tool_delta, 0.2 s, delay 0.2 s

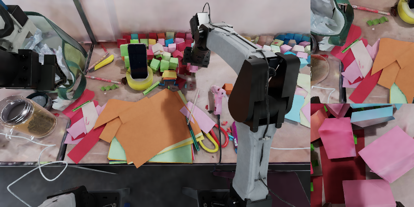R 179 508 482, 7 92 39, 99 0 -17, 60. L -256 268 206, 0 90 44, 100 1 0, 92. Camera 571, 1 88 47, 100 -1 0

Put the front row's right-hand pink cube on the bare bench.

R493506520501498498499 L500500500500500500500
